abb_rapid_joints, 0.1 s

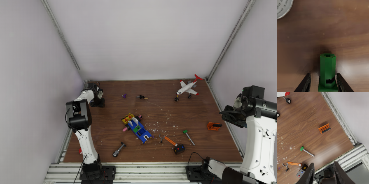R joints -23 67 88 -88 3 8, 199 -394 274, 32 -18 -93, -52 -85 -1, 38. L joints 9 124 93 -45 4 15, 462 378 18, 23 -2 -97, -9 -100 0, 46. Camera -110 37 879, 64 3 -77, 1 -100 -4
T_ROB_R: MoveAbsJ [-23.1,67.0,87.9,-88.3,2.6,8.1], vmax, fine, tool0;
T_ROB_R: g_MoveTo 37.5;
T_ROB_L: MoveAbsJ [9.3,124.4,92.6,-44.7,3.5,14.6], vmax, fine, tool0;
T_ROB_L: g_MoveTo 45.8;

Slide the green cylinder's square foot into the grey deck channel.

T_ROB_R: g_MoveTo 37.7;
T_ROB_L: MoveAbsJ [8.5,124.8,93.5,-46.6,2.6,13.9], vmax, fine, tool0;
T_ROB_L: g_MoveTo 36.9;
